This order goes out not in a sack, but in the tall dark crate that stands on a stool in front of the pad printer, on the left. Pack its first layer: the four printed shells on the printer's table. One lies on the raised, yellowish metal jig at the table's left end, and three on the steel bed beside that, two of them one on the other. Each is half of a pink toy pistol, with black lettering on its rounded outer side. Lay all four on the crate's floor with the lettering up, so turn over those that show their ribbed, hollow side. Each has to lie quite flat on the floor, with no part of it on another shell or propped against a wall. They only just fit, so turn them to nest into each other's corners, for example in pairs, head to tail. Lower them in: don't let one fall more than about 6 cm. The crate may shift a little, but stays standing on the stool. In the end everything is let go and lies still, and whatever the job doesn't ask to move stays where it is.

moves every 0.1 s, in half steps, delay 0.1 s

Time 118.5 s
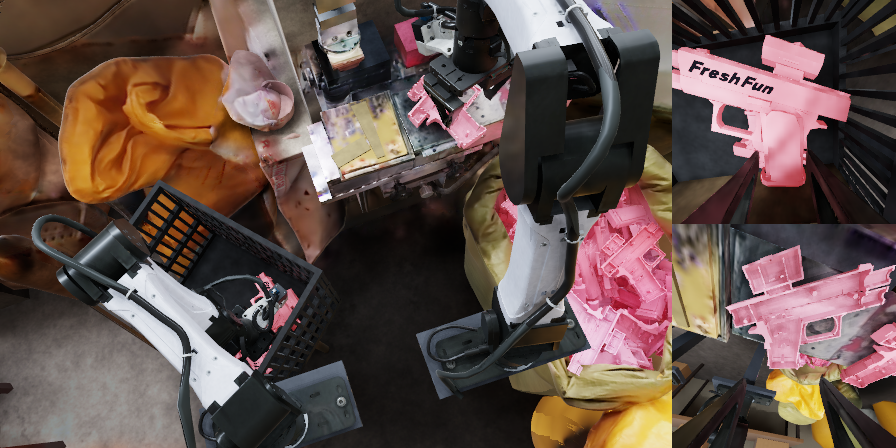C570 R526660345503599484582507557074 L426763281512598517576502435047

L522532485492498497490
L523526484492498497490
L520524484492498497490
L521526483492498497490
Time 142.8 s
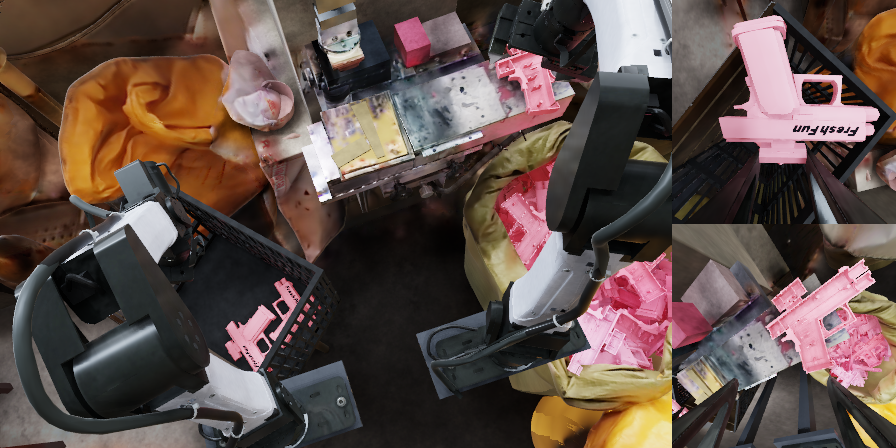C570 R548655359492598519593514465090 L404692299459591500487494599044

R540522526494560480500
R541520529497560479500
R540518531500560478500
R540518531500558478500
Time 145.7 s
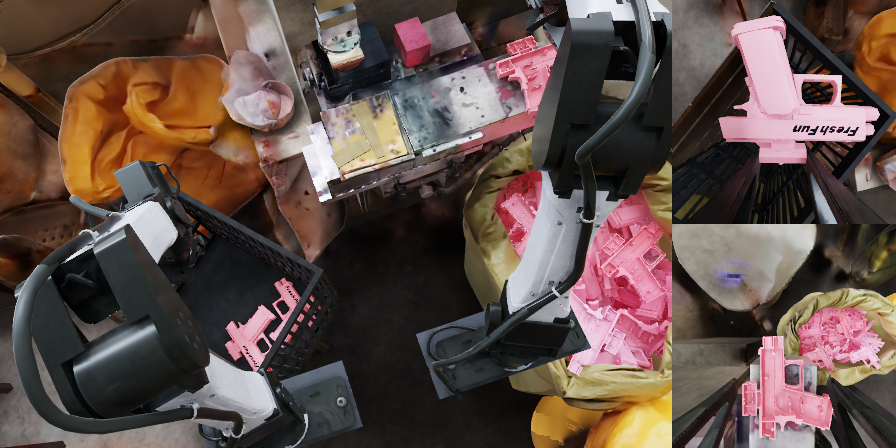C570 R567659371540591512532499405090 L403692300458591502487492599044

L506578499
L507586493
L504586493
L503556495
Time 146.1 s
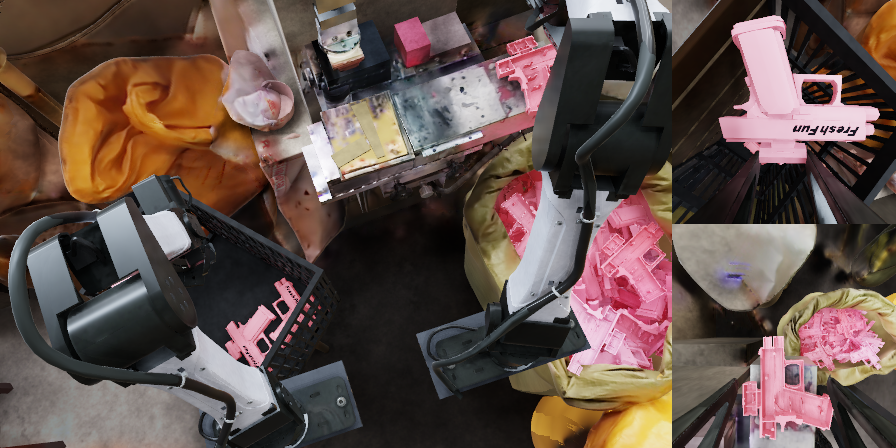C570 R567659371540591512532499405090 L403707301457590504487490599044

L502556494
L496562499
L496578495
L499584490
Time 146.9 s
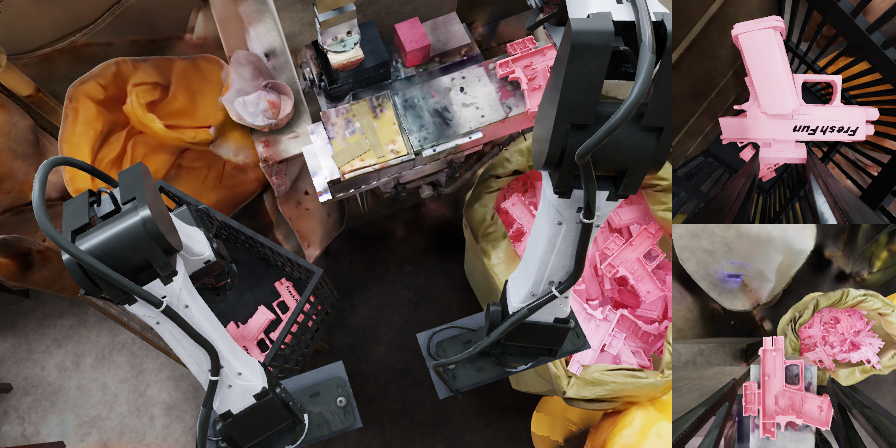C570 R567659371540591512532499405090 L404732298458591502487492599044

L480554516
L485558509
L481564514
L482550512
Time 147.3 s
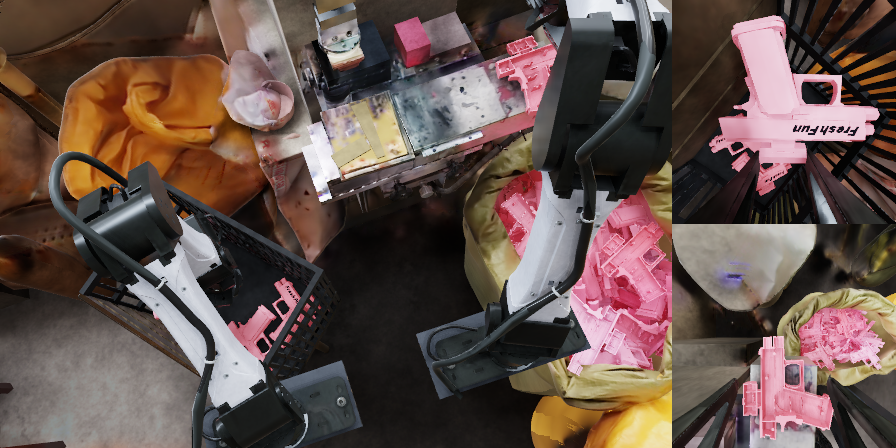C570 R567659371540591512532499405090 L402743299458591503487491599044

L486556507
L480562513
L478574515
L482576505
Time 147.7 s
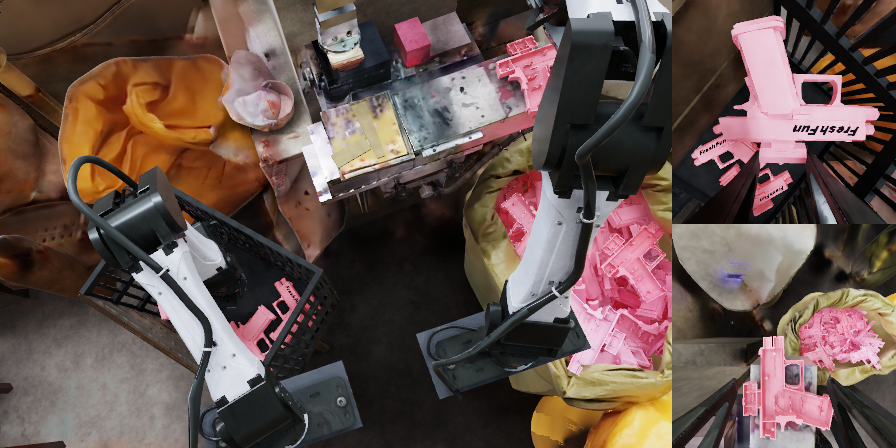C570 R567659371540591512532499405090 L401754299458591502487492599044

L486550507
L482540512
L480538516
L480540516
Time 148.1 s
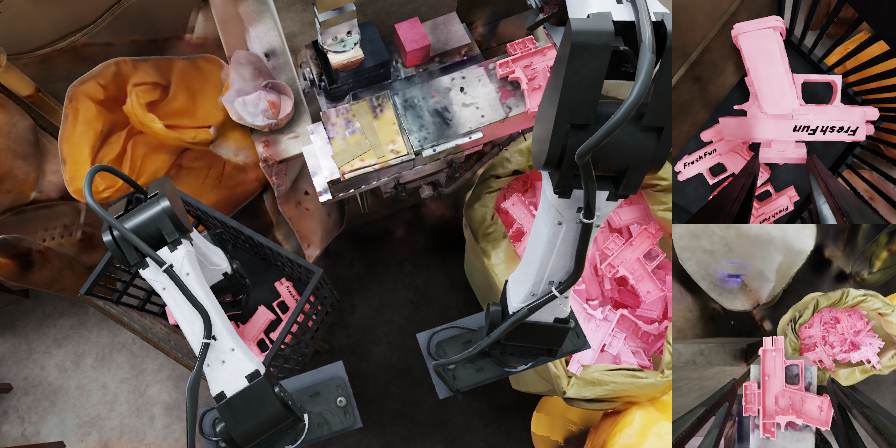C570 R567659371540591512532499405090 L400763299458591502487492599044

L487530508
L487524508
L484520513
L484520513
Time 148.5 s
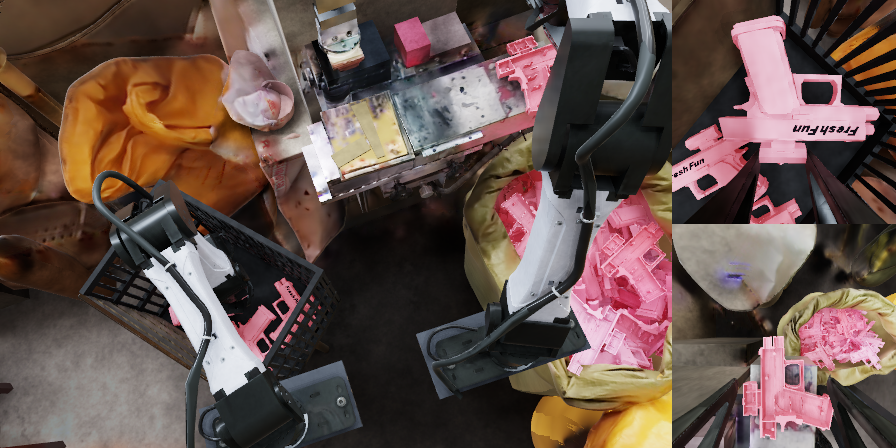C570 R567659371540591512532499405090 L400768299458591502487492599044

L486518510
L486518510
L486518510
L486518510
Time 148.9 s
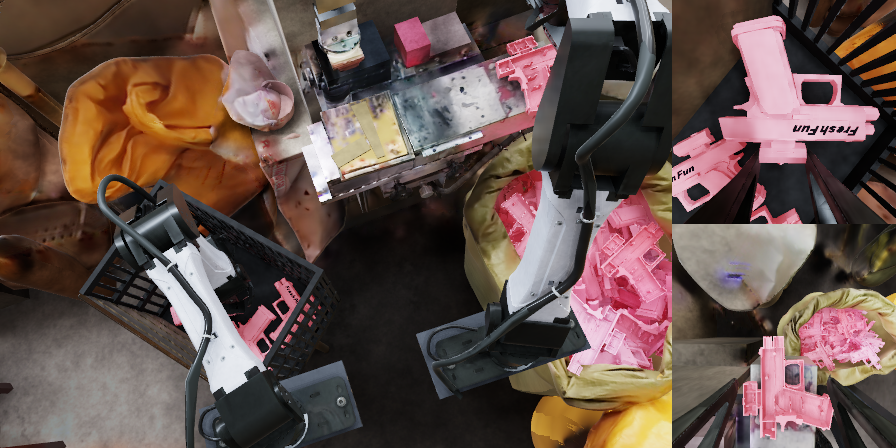C570 R567659371540591512532499405090 L399772299458591502487492599044

L487512508
L487506508
L486502510
L488500511
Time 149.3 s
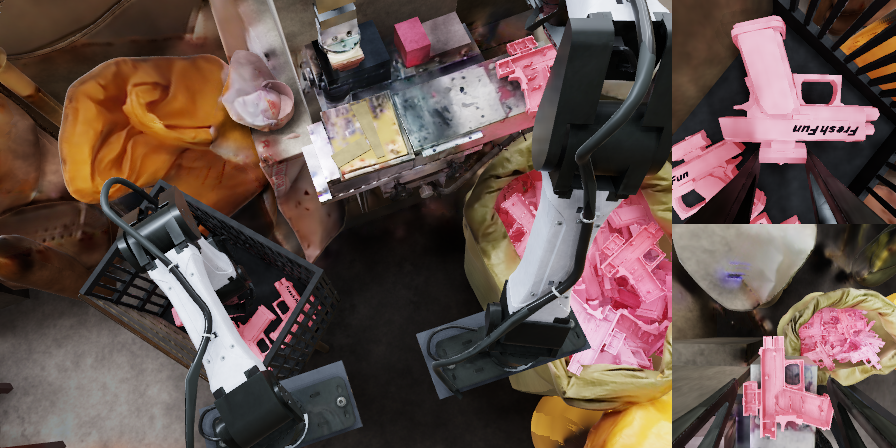C570 R567659371539591512532499405090 L399773299459591502487492599044

L489500510
L491500506
L495500504
hold
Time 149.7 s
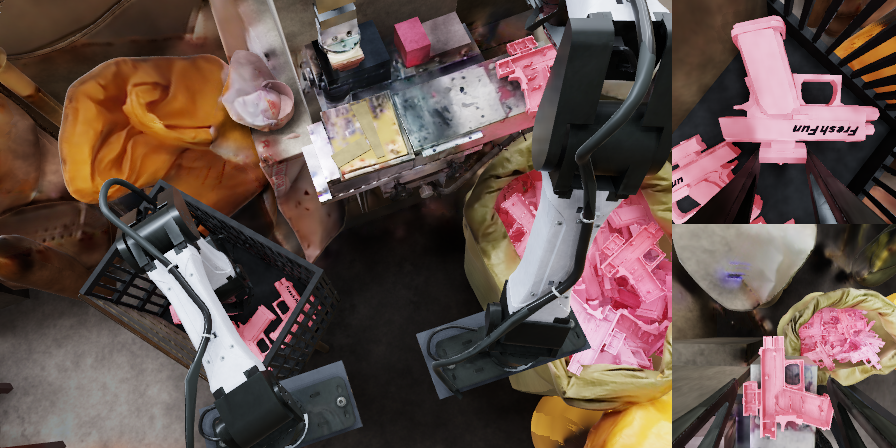C570 R567659371539591512532499405090 L398773300458591503488492599044

hold
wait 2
L496502502
L490506505501498503490
L487506506
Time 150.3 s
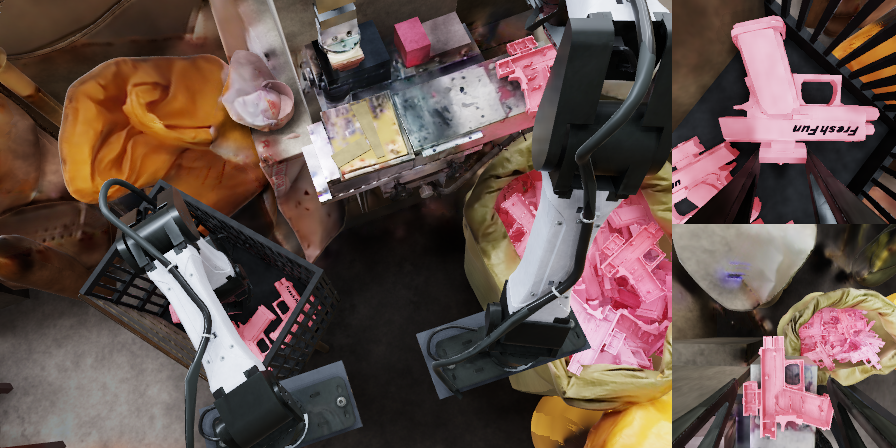C570 R567659371539591512532499405090 L397773301457590503489491599044

L484506502
L489512498
L494516494
L501518491494500498490
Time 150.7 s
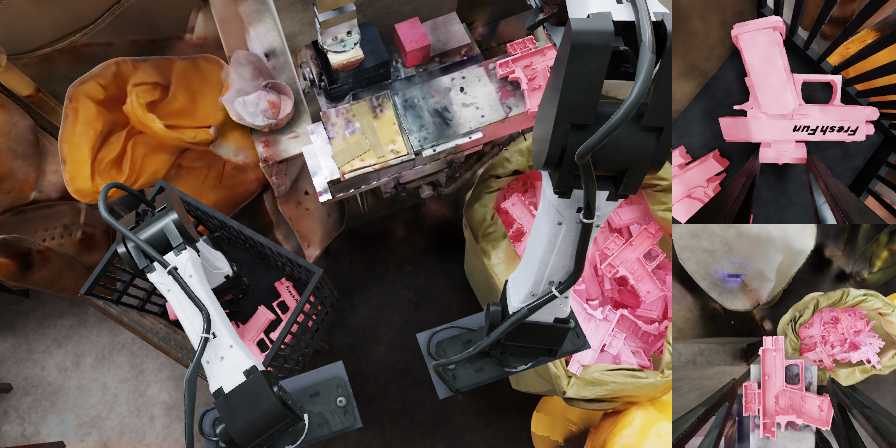C570 R567659371539591512532499405090 L395775303456590504488490599044

L502518489
L499516494
L499512494
L499508494
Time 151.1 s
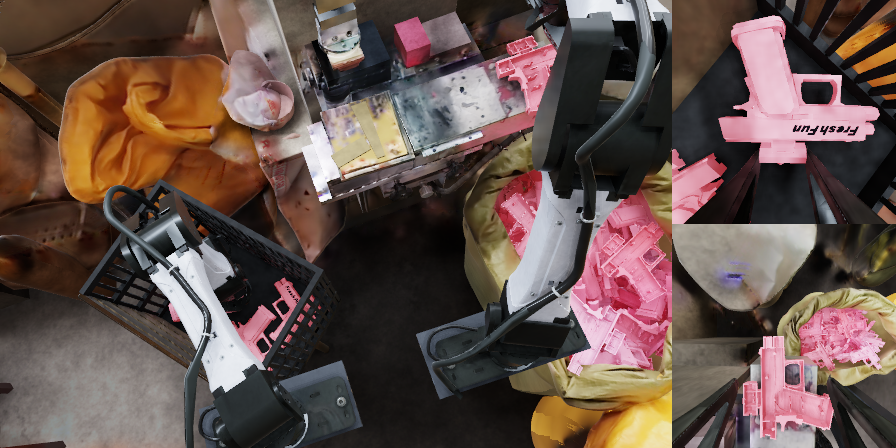C570 R567659372539591512532499405090 L395778302457590503488491599044

L497506498
L497504498
L497502498
L499500494
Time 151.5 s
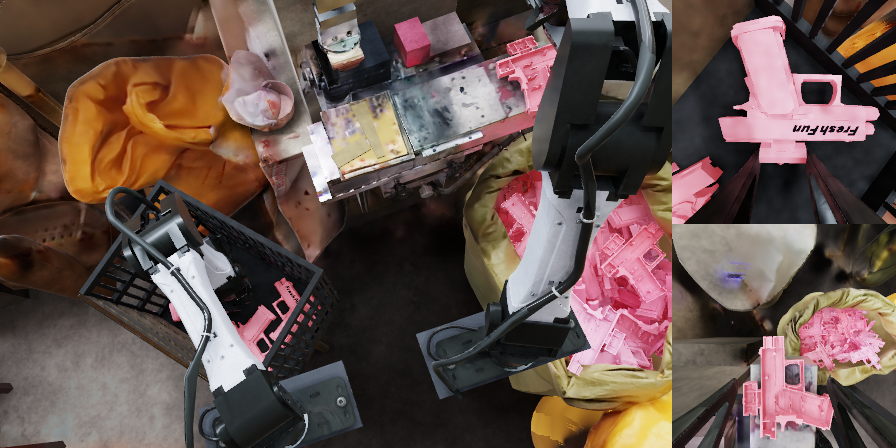C570 R567659372539591512532499405090 L395779303457590503488491599044

L500500493
L500500493
L500500493
L501500496
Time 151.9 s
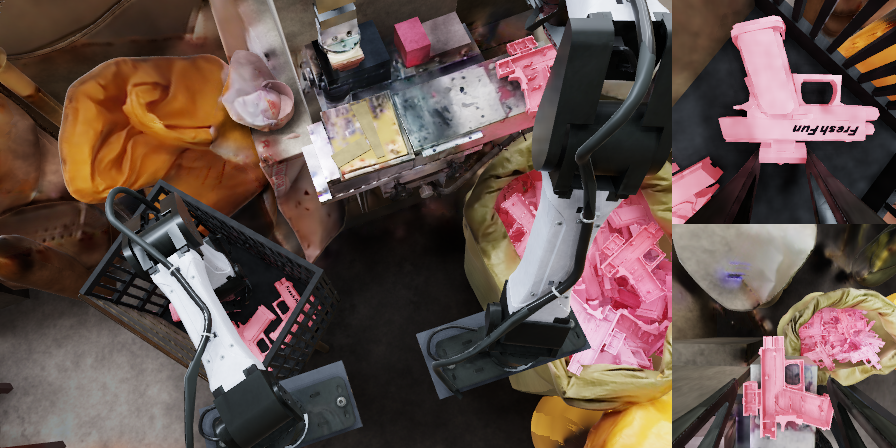C570 R567659372539591512532499405090 L395779302457590503488492599044

L499500497
hold
hold
hold
R499518502504498498500 L497496501501500503516
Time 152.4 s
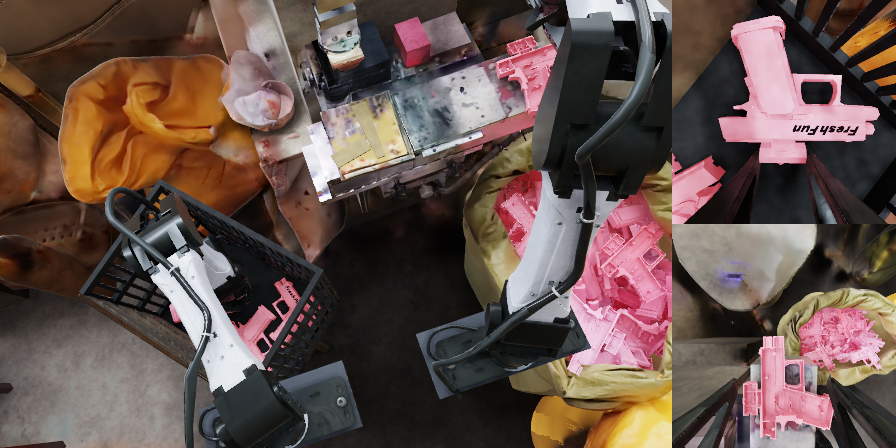C570 R567659372539591512532499405090 L395779302458591502488492599044

R498536503509498497500 L495494504502500504516
R496556488 L494492506503500502511
R495554475494498498500 L495492508
R496536481 L496486507
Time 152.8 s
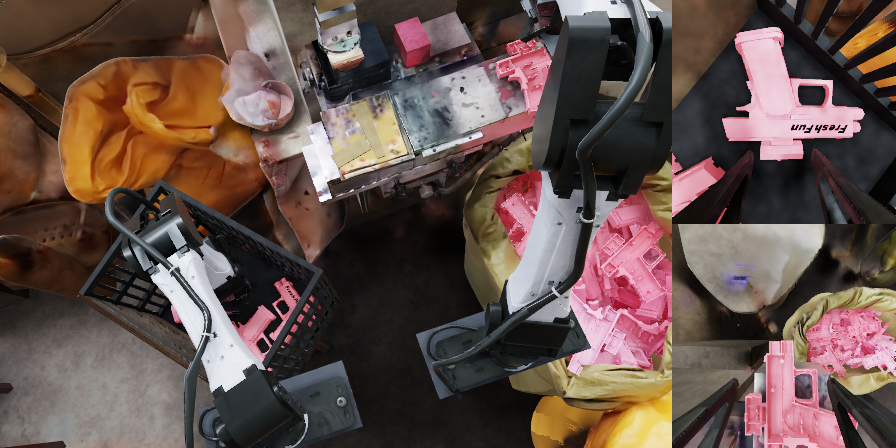C570 R567667374540590517532504405090 L395779302457590502488492599059

R497530483 L496480507
R495526482 L497470505
R496524481494500498500 L496458507
R498518482494500498500 L488442514505500503500
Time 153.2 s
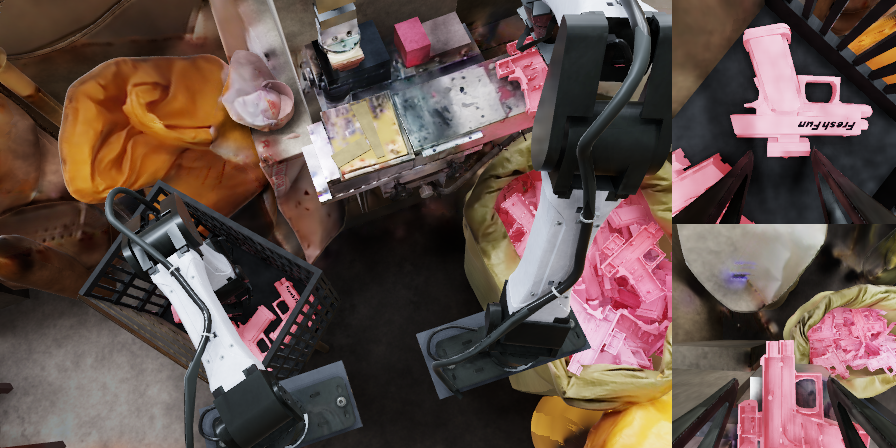C570 R567669374540590518532505405090 L397779299458591500488495599059

R498516482494500498500 L483428522508500505500
R498516482494500498500 L481414521508500505500
R498516482494500498500 L484408518507500504500
R499514480494500498500 L486404515507500504500
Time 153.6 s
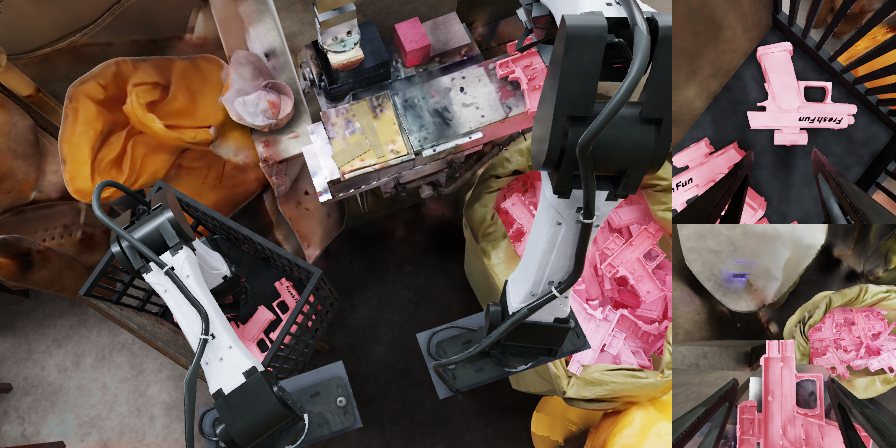C570 R567670374540590518532504405090 L396769299458591500487494599059

R500508486 L487400513507500504500
R503500492 L490398508
R502496497 L492396509
R501494498499500497460 L491394511
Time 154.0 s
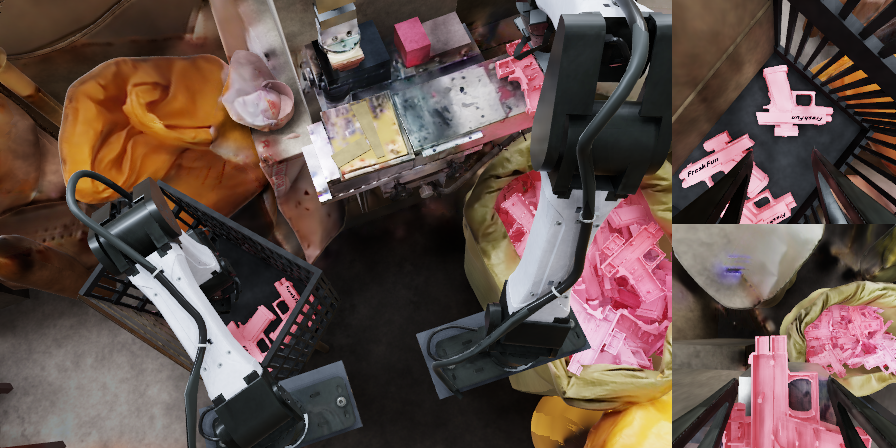C570 R566672372540590515532502405090 L396755298458591500487493599059

R501494498501500498460 L491392513505502503500
R502494501501500498479 L492418512505502503500
R503494499501500498485 L492418512505502503500
R502494501501500498485 L498414503
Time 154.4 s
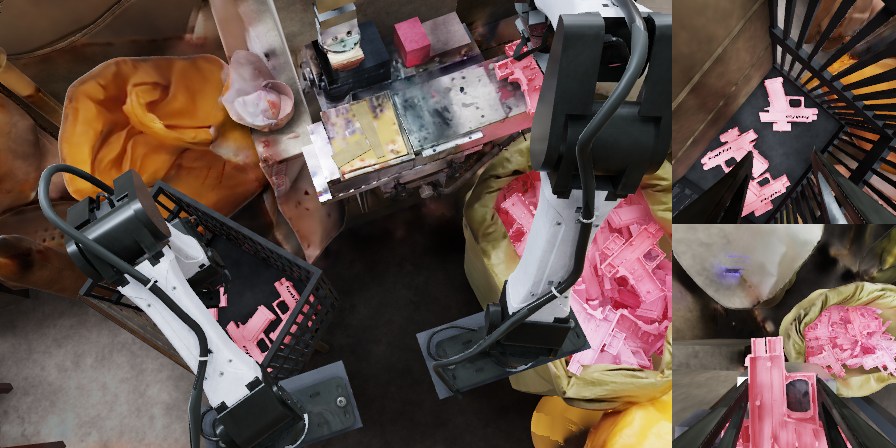C570 R567672372541590515532501405064 L395742299457590501488493599059

R500494500500500500485 L497420505
R497466498 L491402513508500505500
R493438496 L497390505505500503500
R483424496506500506490 L498382503505500503500
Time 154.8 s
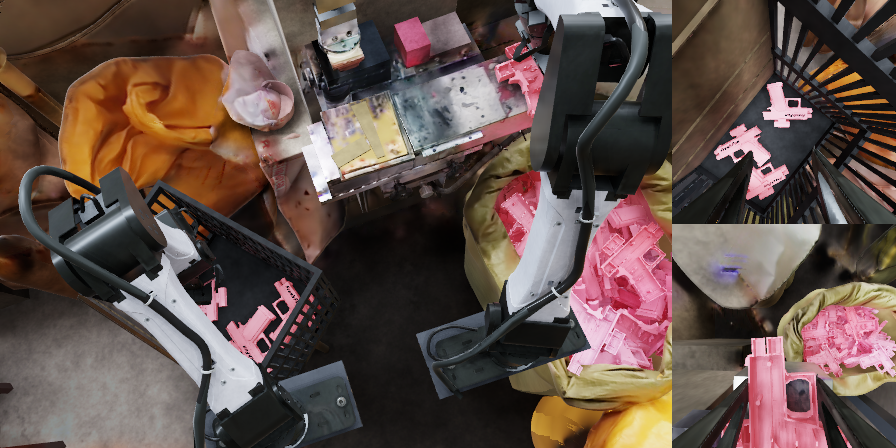C570 R566671368540591510533496406064 L396730298459591499488495599059

R475416505513502513490 L492386512508500505500
R467422500511504519490 L496396507508500505500
R461442498510504528490 L502400501505500503500
R455460499510506535490 L504400501
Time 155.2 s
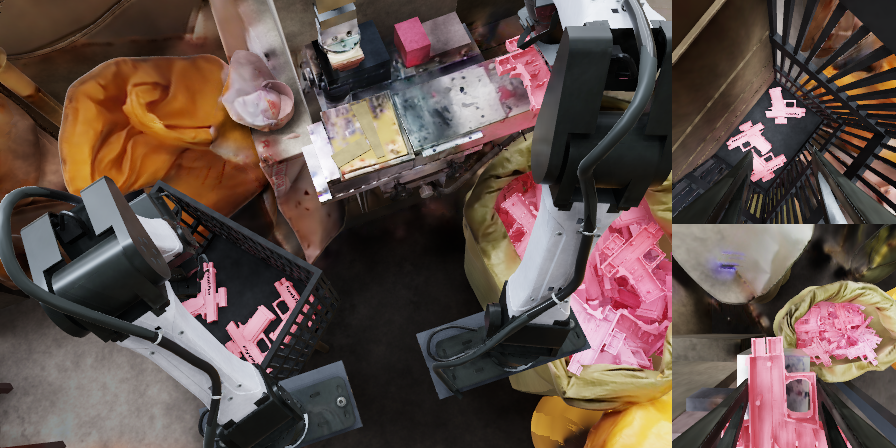C570 R563661366536593511532498405064 L396713299458591500488495599059

R453468495508506539490 L504398505507500504500
R463472502510506533490 L500424512508500505500
R462470499509506534490 L508424517514502504523
R459470490508508539490 L520418518513502502523
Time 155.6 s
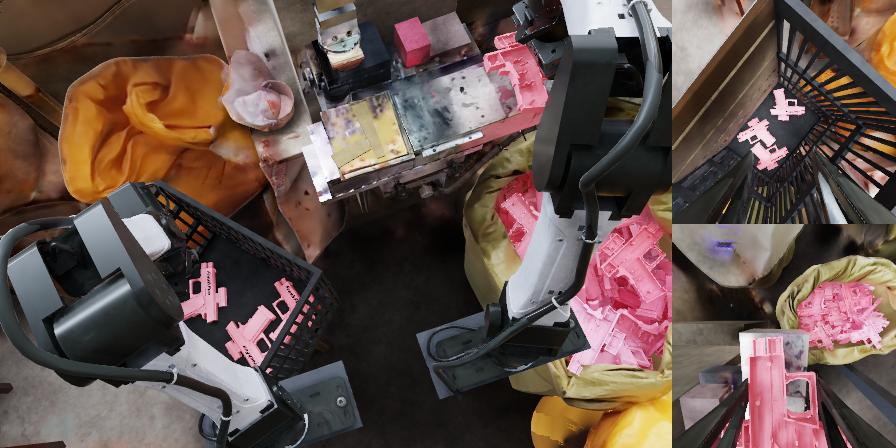C570 R557659364523597510531502405064 L397702297459591499488496599071

R456470488507508540490 L523408523518502502511
R444470480507510548490 L533412534532508495500
R437476468504512553490 L542422535544512488500
R429480458501512560490 L561432531549518480500
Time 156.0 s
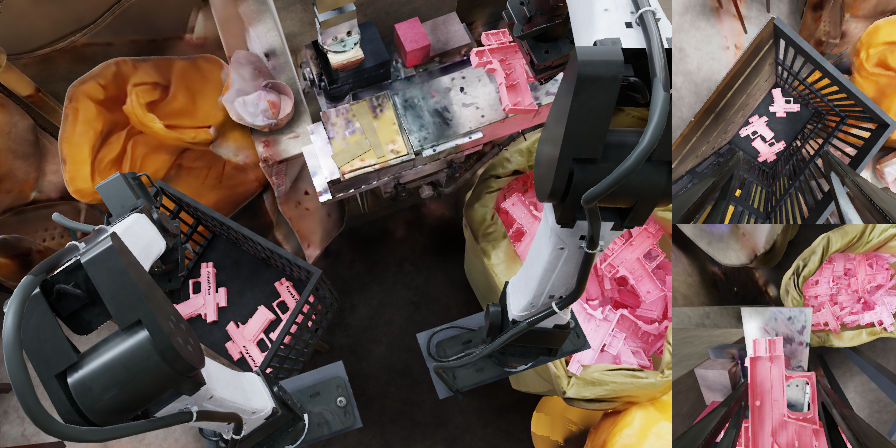C570 R549655360505599512529510405064 L400688299459591509490486598081

R424486452499512564490 L578446523546524473500
R419486452498512565490 L587456521544528469500
R417486451495510566490 L593458522544530469500
R416482452495510566490 L598460521542532468500
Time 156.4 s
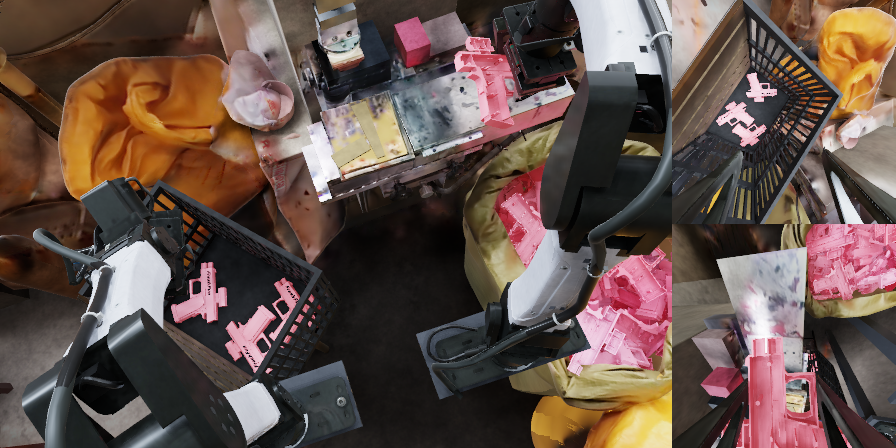C570 R539654352480597510522515404064 L410679302470590533497465594081

R418480454497510567490 L600458522542534468500
R416478452496512569490 L600456522542536468500
R417474455496512569490 L601456521542538468500
R418470458496512569490 L602454519541540467500
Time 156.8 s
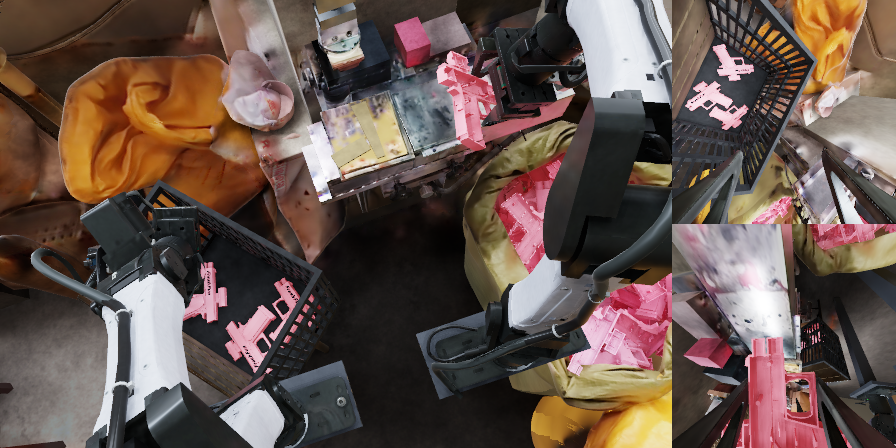C570 R527653342454588507514516402064 L422673305487584553505447584081

R418468461496512569490 L603454517539540466500
R420468462496512569490 L603452517539542466500
R420466462497512570490 L604452516538542467500
R420464462496512569490 L606450514538544467500
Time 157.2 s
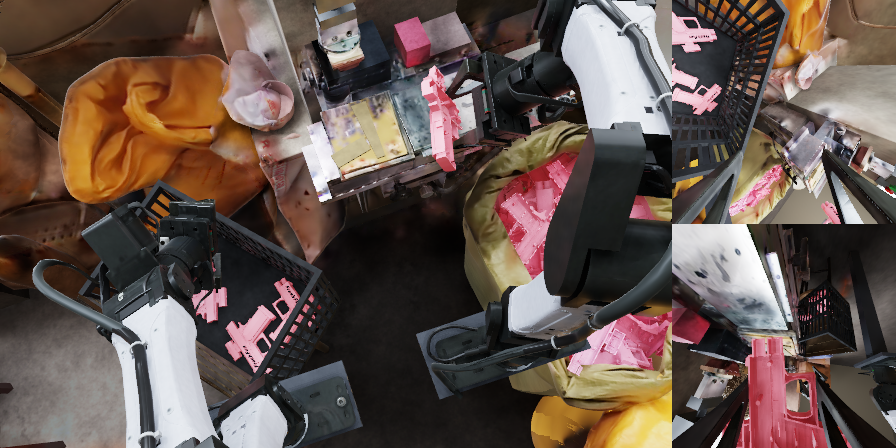C570 R516652335432573508506517402064 L434666307508573568509432573081

R420460462495510570490 L607448512538546467500
R432460470493510562490 L608446513537548469500
R439460472493506555490 L609444512537550469500
R458464484493504541490 L609444509535552468500
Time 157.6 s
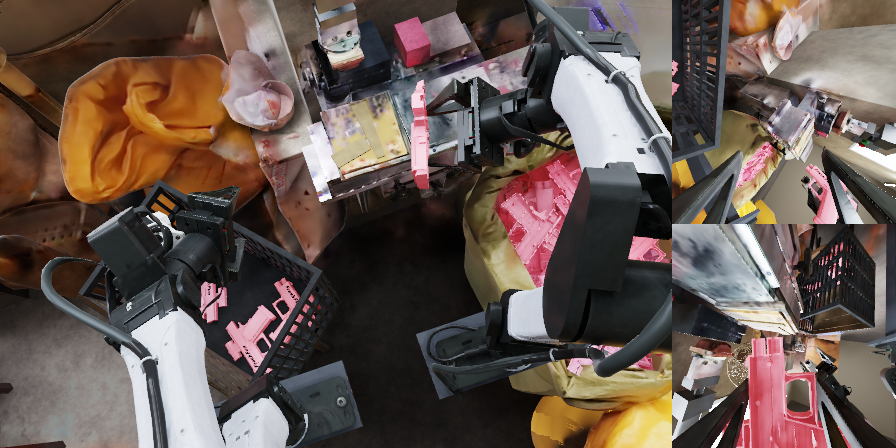C570 R507650329417554512497518402064 L446659310529559575512420559081

R472470491492504531490 L608444503532552469500
R482476498495502523490 L607444501531552468500
R487480498495502518490 L606448498528552468500
R488480500496500517490 L606452495524554468500
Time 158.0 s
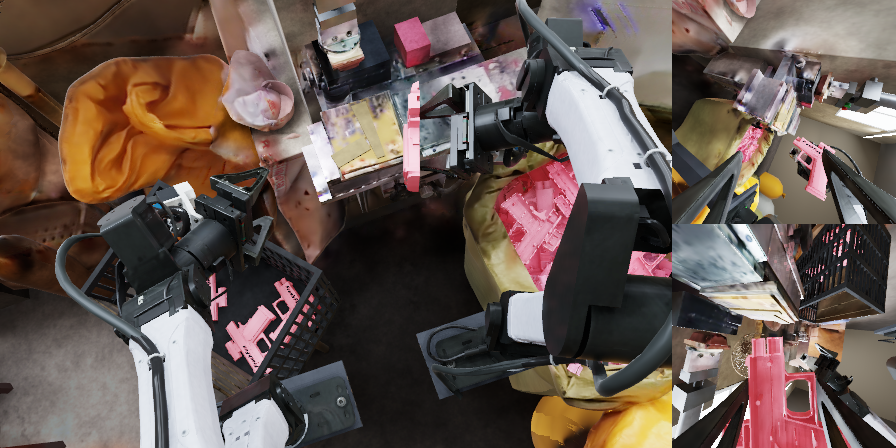C570 R505649328414549513494515401064 L458651314552542575515410541081

R488482500497500515490 L605454490519554467500
R490484501498500513490 L601452487517554466500
R493490500499500509490 L599446488518554469500
R496494499 L596448484514556471500
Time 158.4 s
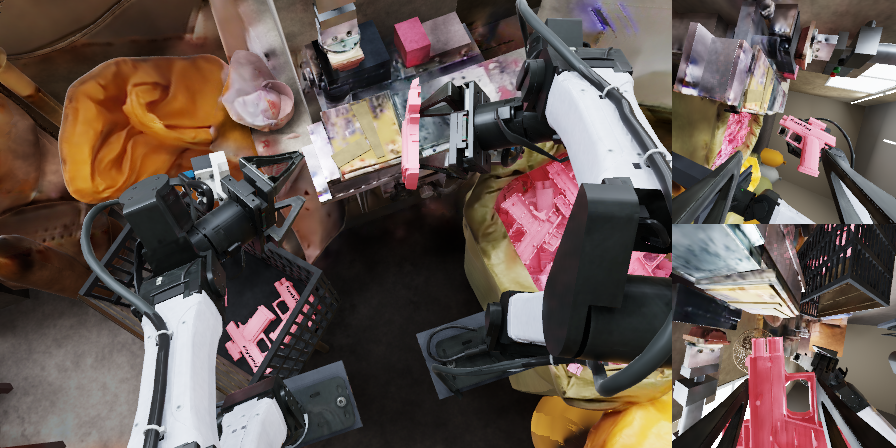C570 R504647328411544513493514401064 L472645316572527564513404525081

L587450483510554473500
L566452486510542478500
L556448487512538482500
L550452485510536485500
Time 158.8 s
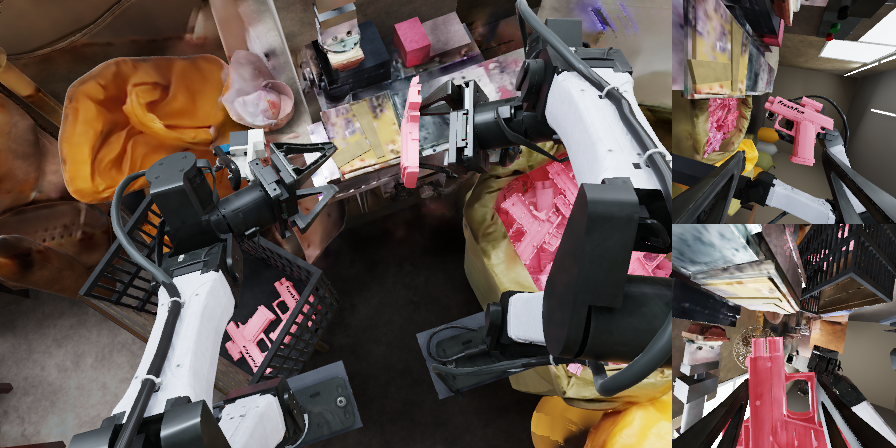C570 R504646328411543512493514401064 L482641317585517550509402518081

L548456486509534487500
L542458487510530488500
L536462485508528488500
L531468485502524489500
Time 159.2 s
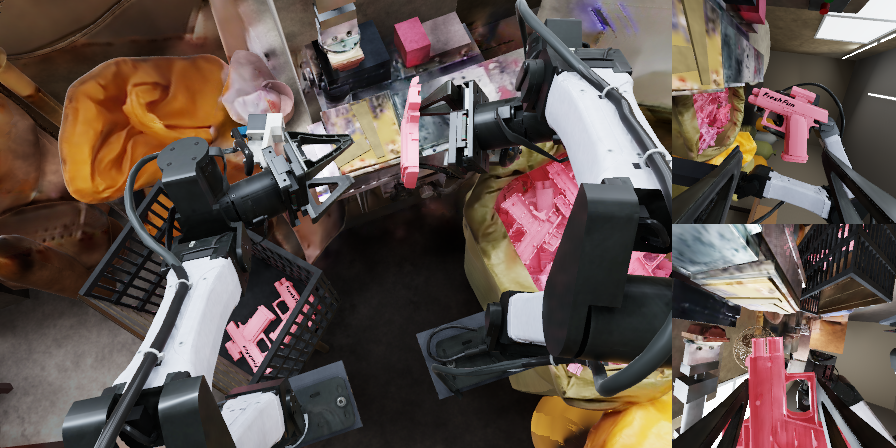C570 R504646328411543512493514401064 L487638317590512541507401513081

L529468485504524491500
L530468486507524493500
L530468486507524493500
L526470486506522494500
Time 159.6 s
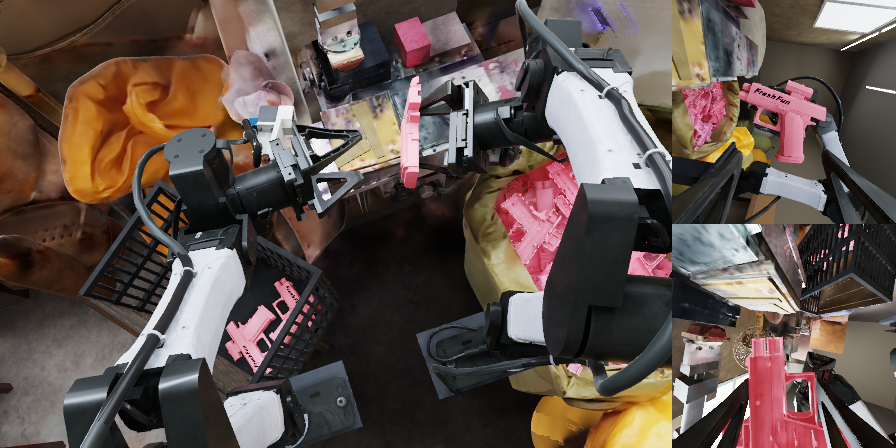C570 R504646328411543512493514401064 L490636317593509536505401511081

L520474484503518495500
L515476484505516496500
L515480484505514496500
L514480485505514496500
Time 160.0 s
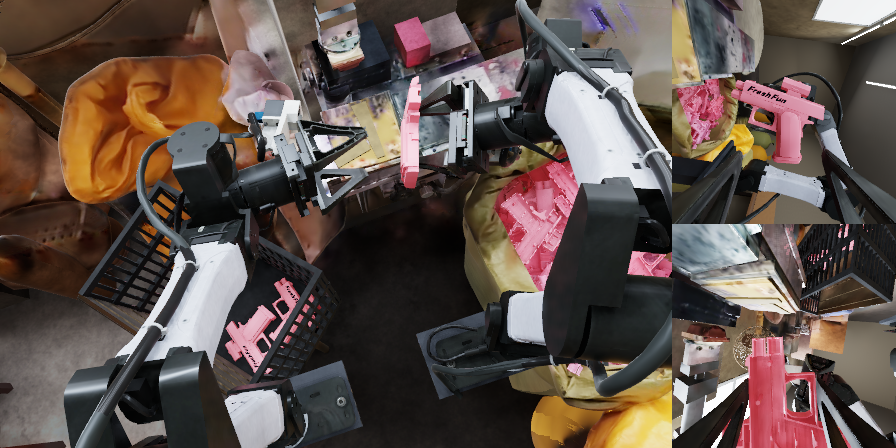C570 R504646328411543512493514401064 L491635317594508533505401511081

L513480484505512496500
L510484488504510498500
L505488492501506498500
L503492495
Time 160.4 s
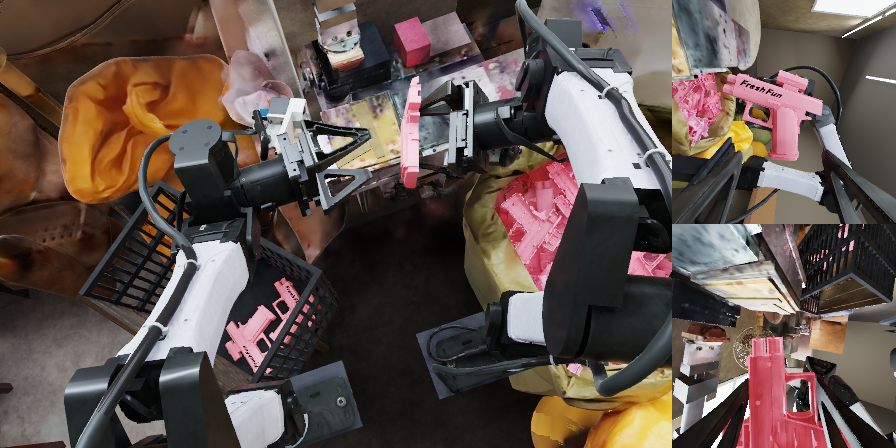C570 R504646328411543512493514401064 L492633316596507529504401510081

L502494497
L501496498
hold
hold
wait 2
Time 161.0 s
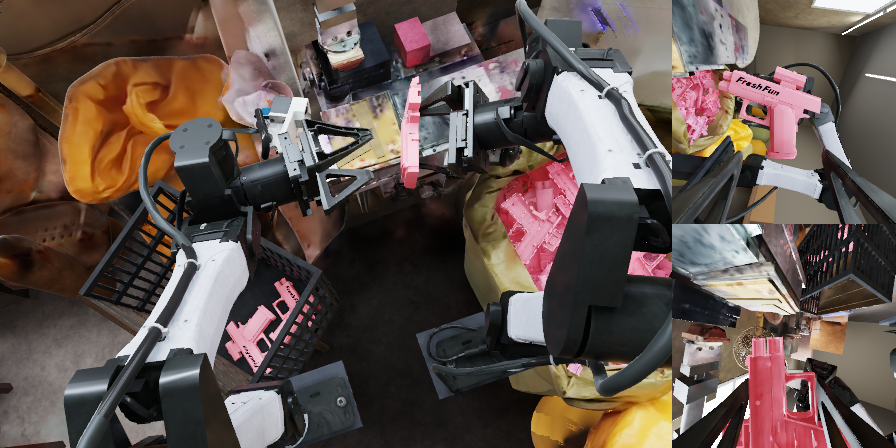C570 R504646328411543512493514401064 L493633315596506528504401509081

hold
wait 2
L511502498506504502500
L523502494511506502500
L533504493509506504500
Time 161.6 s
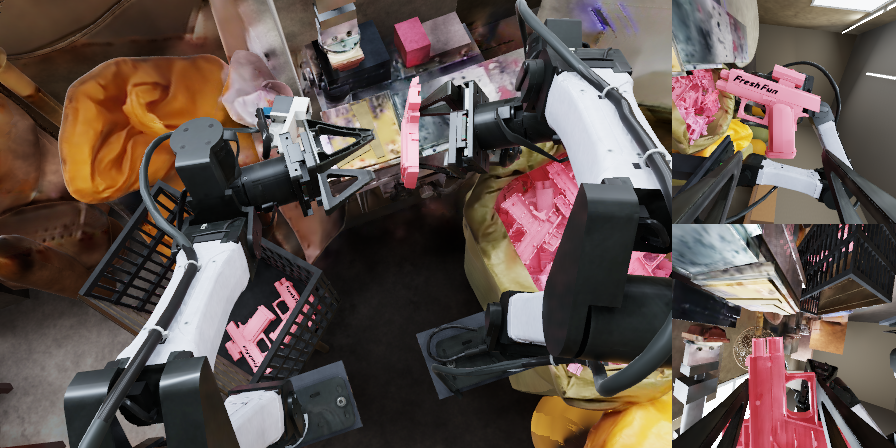C570 R504646328411543512493514401064 L494632315596506526504400506081

L534510496502504504500
L528514501
L523512505
L517512507499496504500
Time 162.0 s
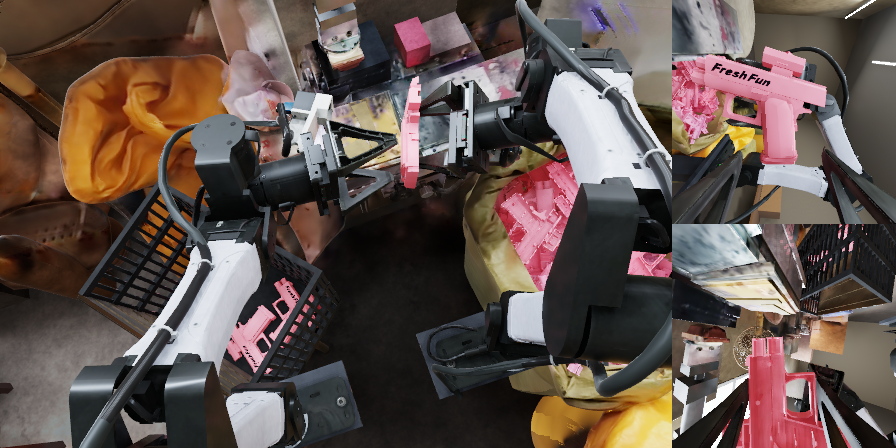C570 R504646328411543512493514401064 L500631313597506522505400503081

L513516506495494504500
L513514506498494503500
L514510507501494503500
L516510505
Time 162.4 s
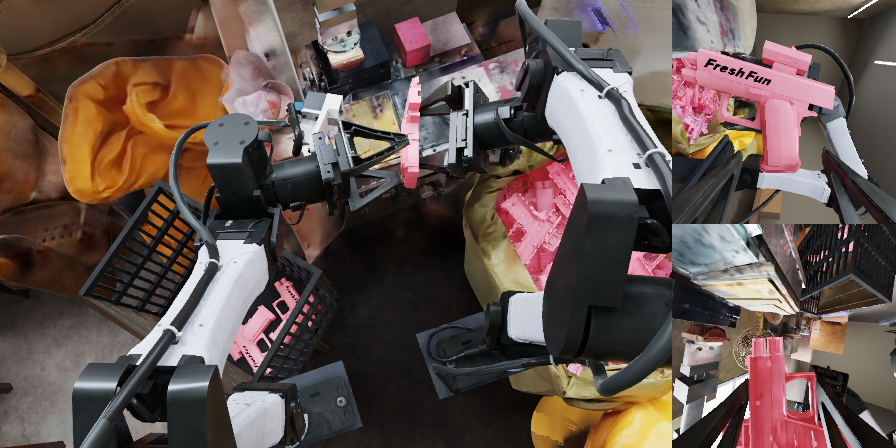C570 R504646328411543512493514401064 L503632313597507522507400504081

L514512504498496503500
L508514505496496502500
L506514506498494503500
L506512506498494503500
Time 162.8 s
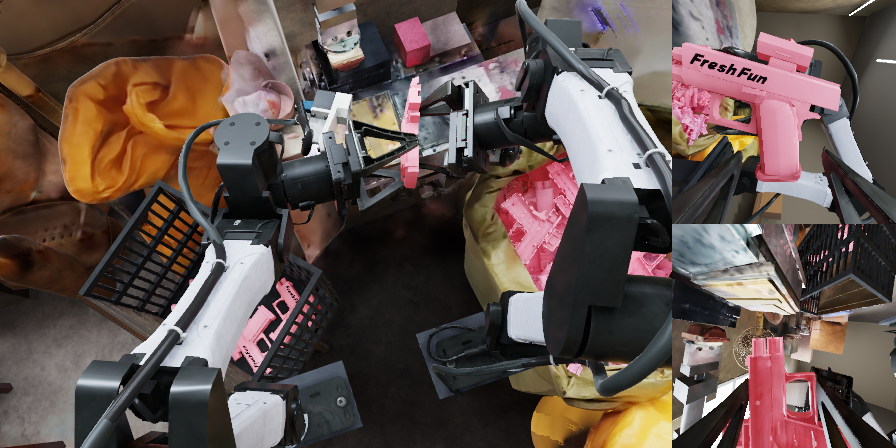C570 R504646328411544512493514401064 L505632313597508522507400504081

L506512506
L501510506
L498510506
L498508506
